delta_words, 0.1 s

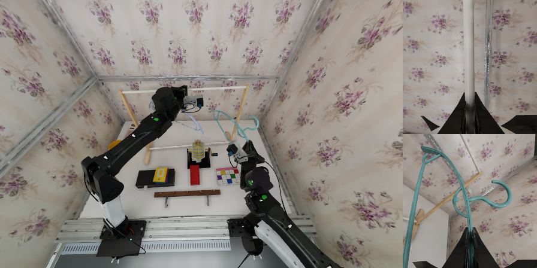R 213 462 336, 21 -15 97, 54 -81 -24, 7. L -76 337 567, 28 -8 96, -1 100 8, 11. Camera 791, 1 77 64, 100 -1 0

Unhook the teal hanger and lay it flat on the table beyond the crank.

R right 0 tipaway 0 close 7 L left 25 up 19 away 12 tipaway 2 ccw 5 close 11
